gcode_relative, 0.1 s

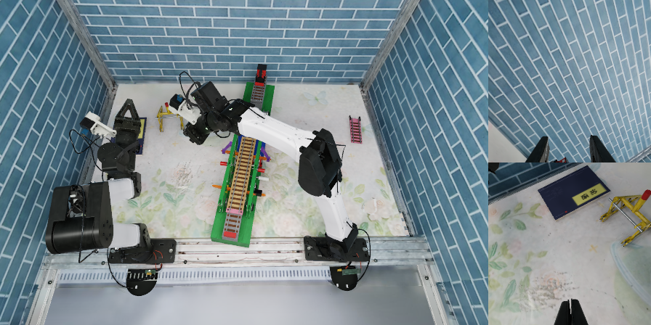R 335 173 193, 23 68 -69, 90 -41 -11, 4. L 366 332 281, 95 2 30, -27 -40 88, 36. Camera -171 13 890, 49 -3 -87, -1 -100 2

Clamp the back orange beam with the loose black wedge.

T1 G91 G1 X4.5 Y-3.4 Z10.0 A3.6 B1.3 C-1.4 S0.0
T2 G91 G1 X0.0 Y0.0 Z0.0 A0.0 B0.0 C0.0 S36.5
